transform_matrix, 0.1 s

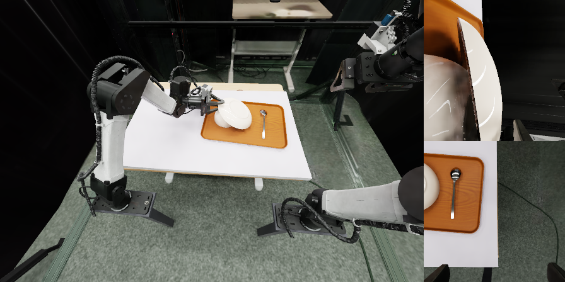R 277 -356 297, 45 1 -89, 1 -100 0, 86. L 417 -7 94, 9 -99 -13, -1 -13 99, 28. Camera -97 -29 559, 56 8 -82, 9 -100 -3
right matrix: 0.894 0.008 0.448 0.277 0.006 -1.000 0.007 -0.356 0.448 -0.003 -0.894 0.297; gripper: 0.086
left matrix: 0.996 -0.013 0.094 0.417 0.091 -0.127 -0.988 -0.007 0.025 0.992 -0.125 0.094; gripper: 0.028

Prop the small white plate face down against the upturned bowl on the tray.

right matrix: 0.894 0.007 0.448 0.277 0.004 -1.000 0.007 -0.356 0.448 -0.004 -0.894 0.296
left matrix: 0.996 0.018 0.089 0.415 0.091 -0.177 -0.980 0.006 -0.002 0.984 -0.178 0.087
